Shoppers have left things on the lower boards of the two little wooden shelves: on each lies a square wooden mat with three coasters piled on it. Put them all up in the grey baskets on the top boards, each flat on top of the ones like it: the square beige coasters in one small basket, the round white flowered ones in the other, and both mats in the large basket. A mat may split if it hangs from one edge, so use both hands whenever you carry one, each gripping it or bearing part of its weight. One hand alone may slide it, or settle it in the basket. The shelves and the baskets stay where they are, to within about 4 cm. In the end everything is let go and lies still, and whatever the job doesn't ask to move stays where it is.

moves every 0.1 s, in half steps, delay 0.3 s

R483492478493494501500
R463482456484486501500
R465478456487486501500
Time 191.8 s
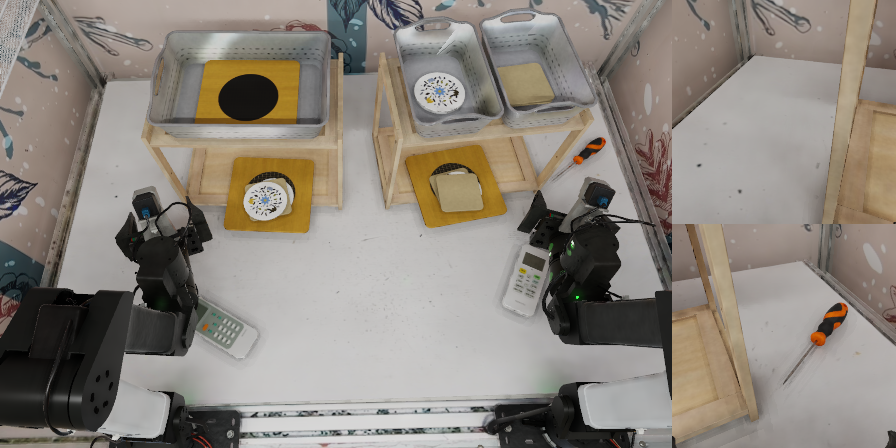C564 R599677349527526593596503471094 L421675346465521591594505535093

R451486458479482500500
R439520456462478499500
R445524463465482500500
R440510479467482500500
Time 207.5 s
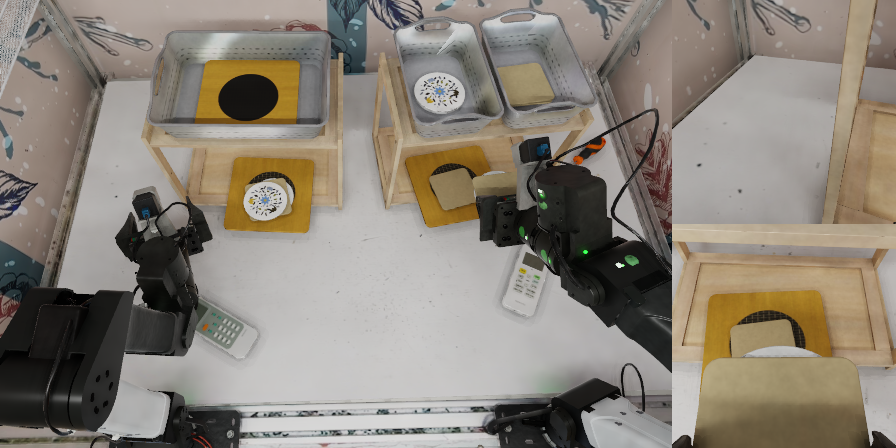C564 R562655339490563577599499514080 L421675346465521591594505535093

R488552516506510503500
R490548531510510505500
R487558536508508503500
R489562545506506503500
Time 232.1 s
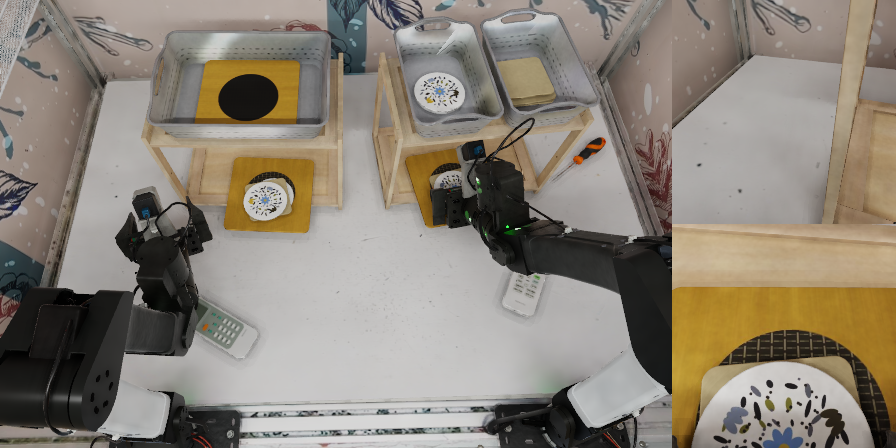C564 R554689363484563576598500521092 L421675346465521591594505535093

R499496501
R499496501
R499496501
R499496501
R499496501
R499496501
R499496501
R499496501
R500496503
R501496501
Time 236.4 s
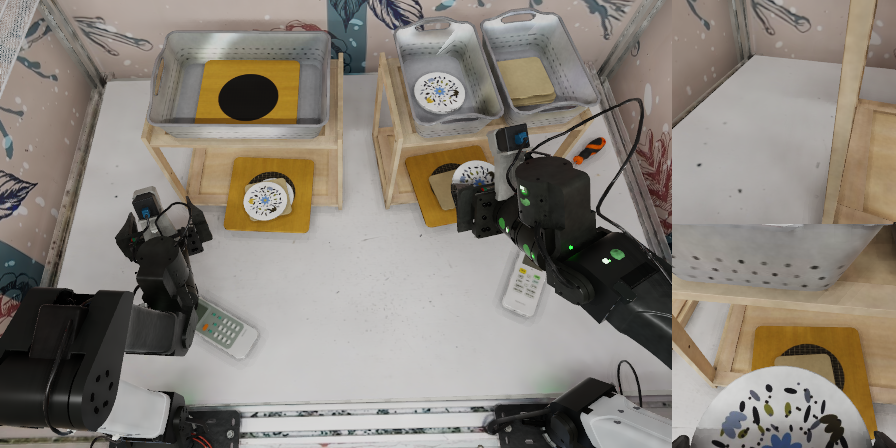C564 R550644340480556580597501523081 L421675346465521591594505535093

R483418553495514494500
R477428570495510494500
R489460548495508494500
R502486520496506496500
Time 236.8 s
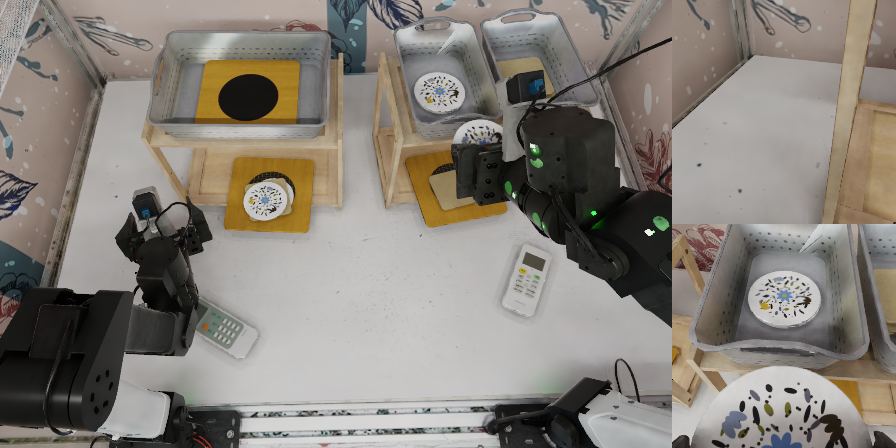C564 R545622343482553583598502520081 L421675346465521591594505535093

R513506496496506496500
R513504496497506497500
R510498499
R508496500
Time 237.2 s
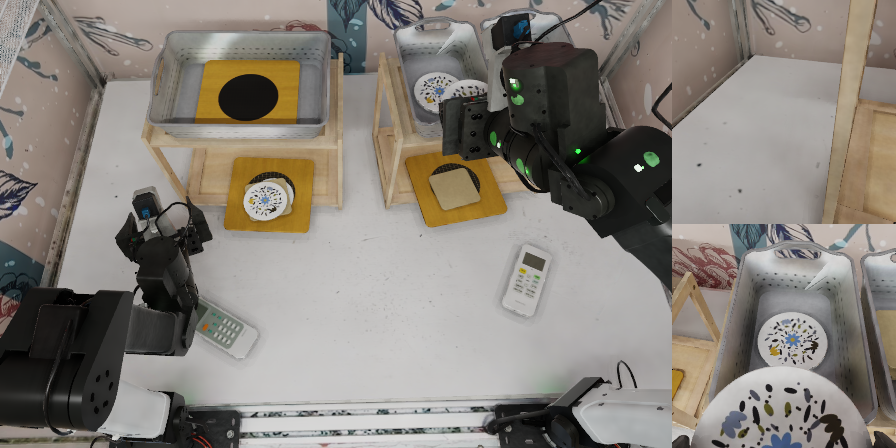C564 R541615350484555582598501519081 L421675346465521591594505535093

R507494502
R508492503503506500500
R508492503503506500500
R508492503504506502500
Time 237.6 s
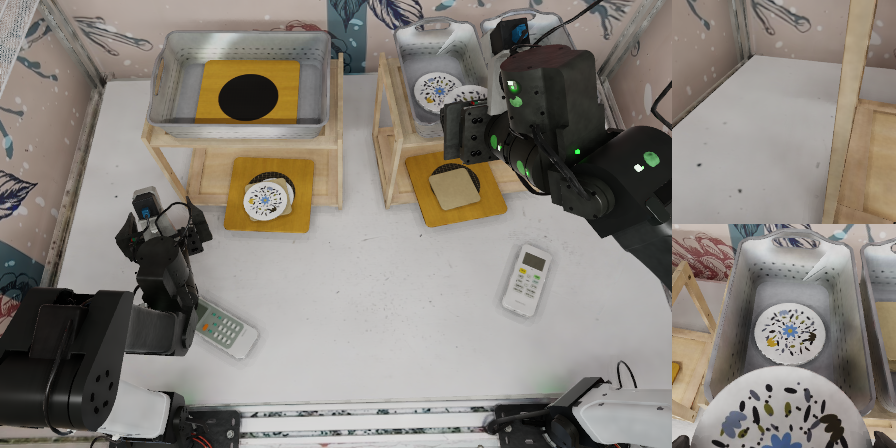C564 R542616349485557581598500519081 L421675346465521591594505535093

R507492505504506502500
R507492505504506502500
R507492505504506502500
R507492505504506502500
R507492505504504502500
R507492505504504502500
R506492503
R503492503
R503492503
R503492503
R503492503
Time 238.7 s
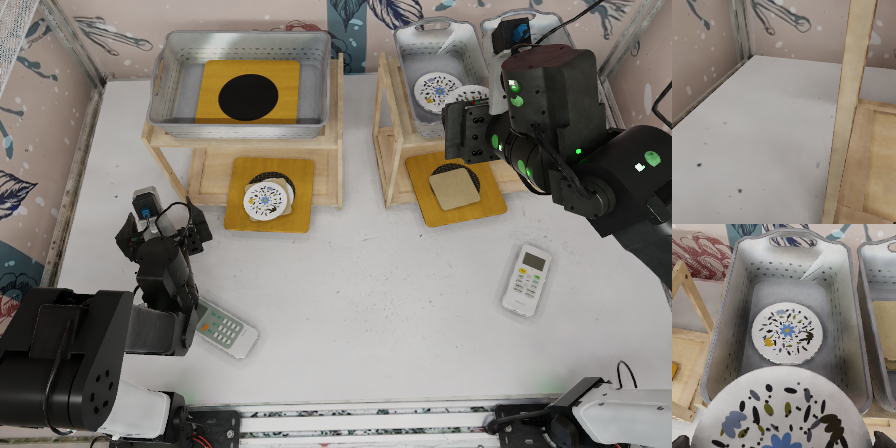C564 R542616350485557581598499518081 L421675346465521591594505535093

R503492503
R503492503
R501492501
R501494501
R501496499
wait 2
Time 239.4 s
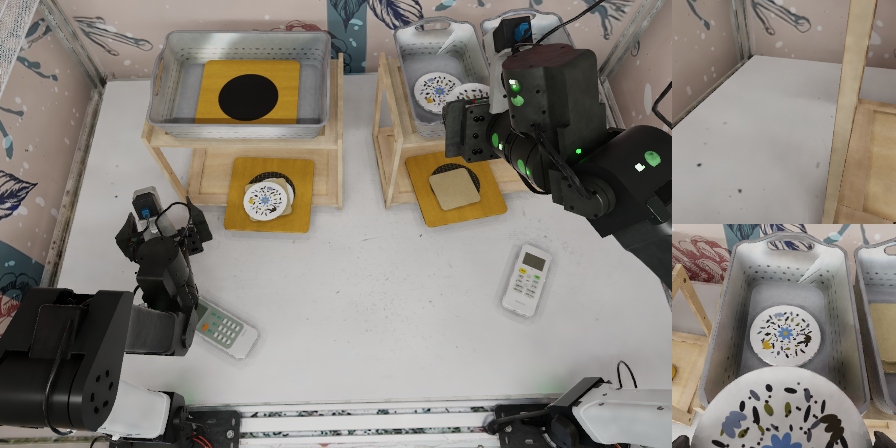C564 R543615350486556582598499517081 L421675346465521591594505535093

R497500527497502500500
R493502558494504500500
R487504584492506500500
R484518566487502498500
R481532560483498496500
R482534557479498498500
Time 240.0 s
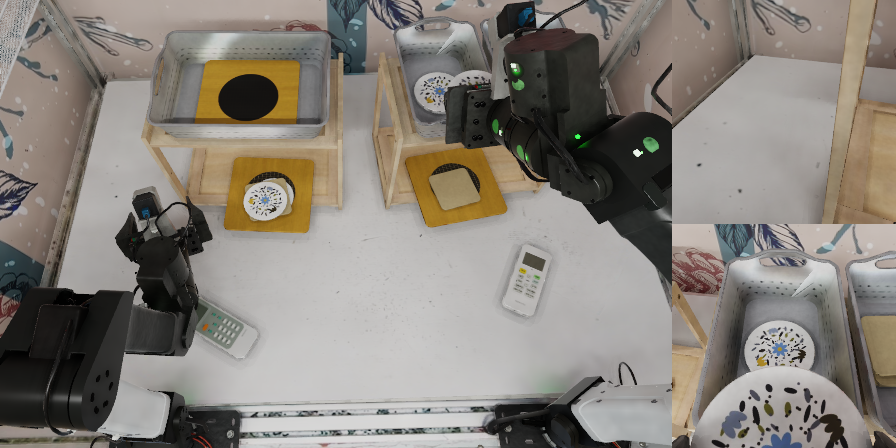C564 R543613356488554583599500514081 L421675346465521591594505535093

R481532571479498498500
R483538550479496498500
R485564537472496496500
R487580530465494497500
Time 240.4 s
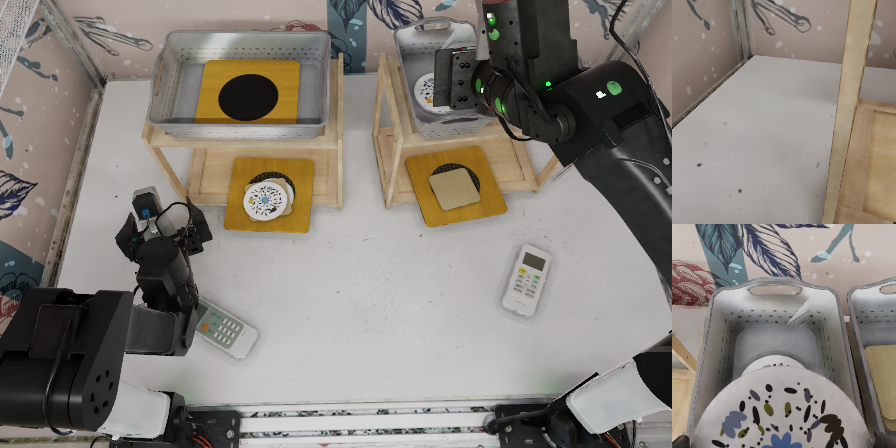C564 R541613369492557582599500510082 L421675346465521591594505535093

R486578532465494497500
R489590524463494495500
R491590508463494495500
R490580498466494498500
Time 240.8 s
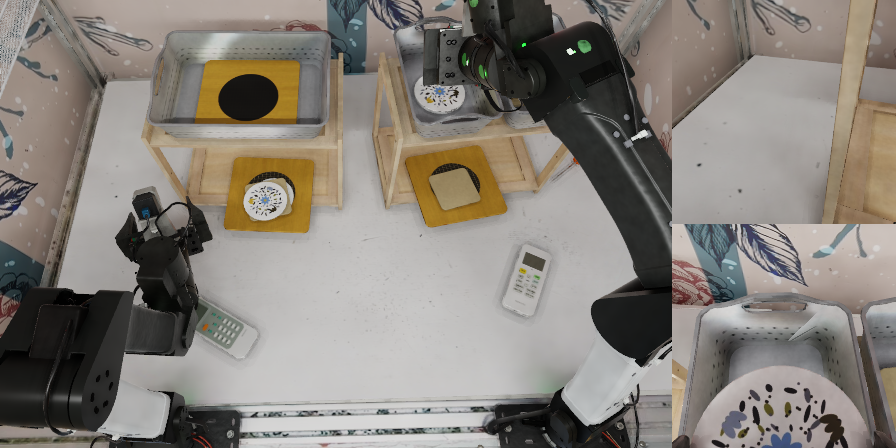C564 R540618379493563577600500509082 L421675346465521591594505535093

R492568497470494500500
R493552493477494499500
R493550490479496500500
R491548487480496499500
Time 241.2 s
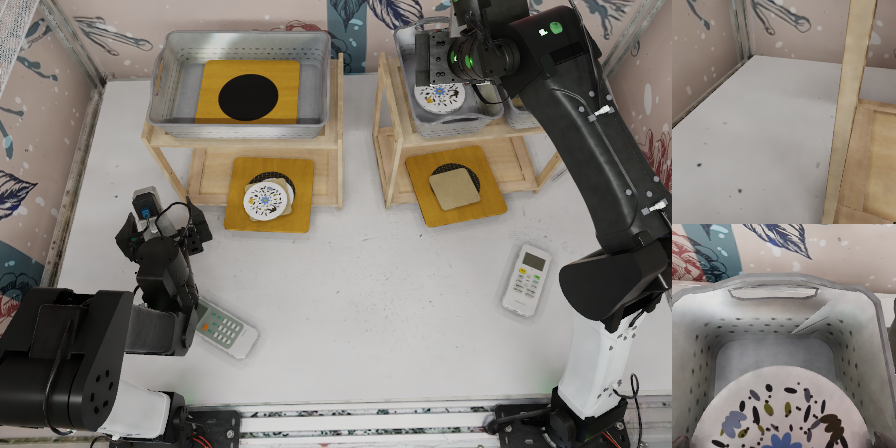C564 R539628383494572569600499509082 L421675346465521591594505535093

R492548488480496499500
R492550488480496499500
R492550488480496499500
R493548490480496499500
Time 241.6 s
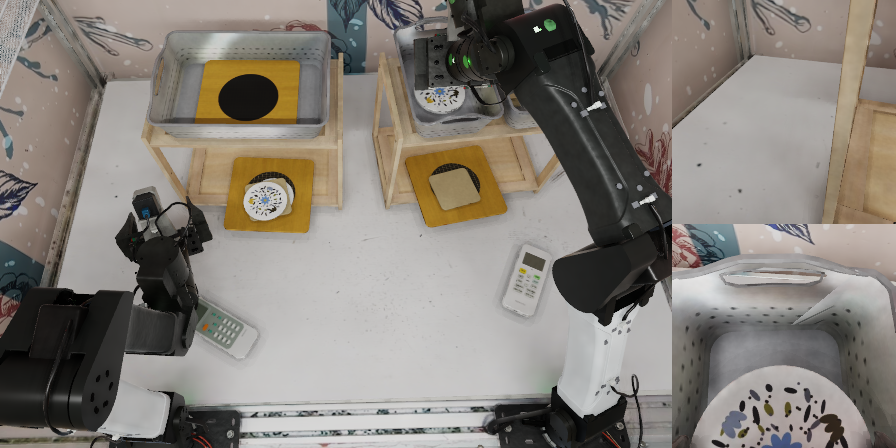C564 R540631383494575566600499509082 L421675346465521591594505535093

R493548490480496499500
R493544490483496499500
R495538488484496501500
R495532488487496501500
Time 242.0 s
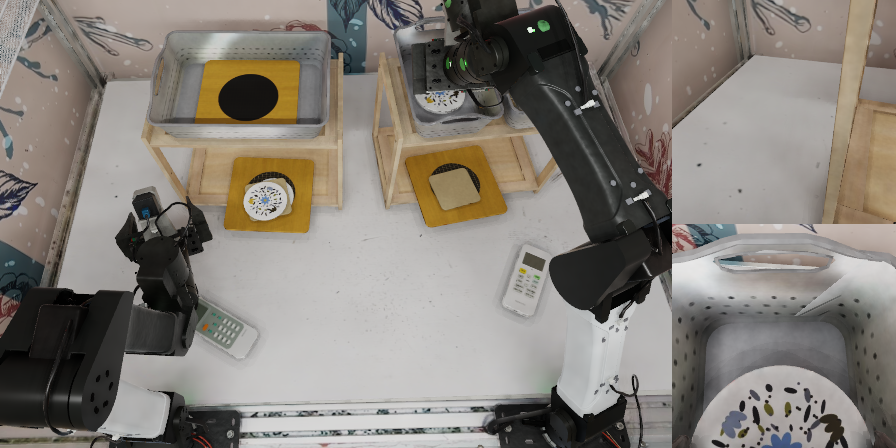C564 R539634383495577563600499509082 L421675346465521591594505535093

R495532488487496501500
R494532487486496499500
R494530487487496501500
R495528488487496501500
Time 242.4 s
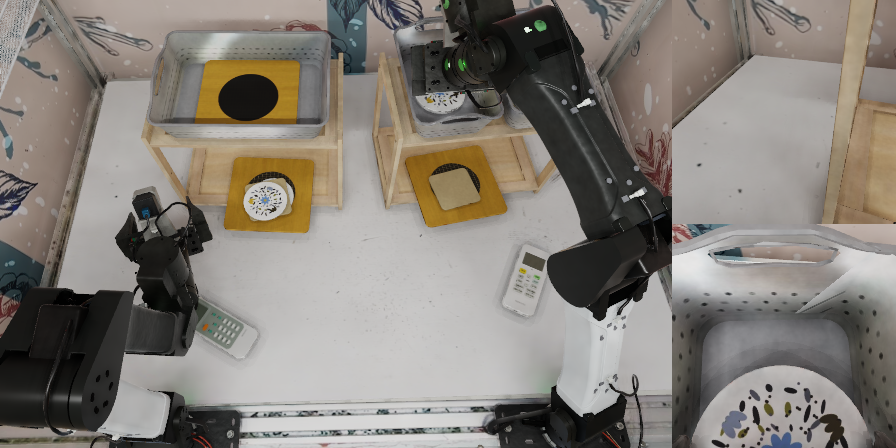C564 R539635383495578562600499509082 L421675346465521591594505535093

R495528488487496501500
R495528488487496501500
R495528488487496501500
R495528488487496501500
R495526488489496499500
R496524493490498498500
R497520494493498498500
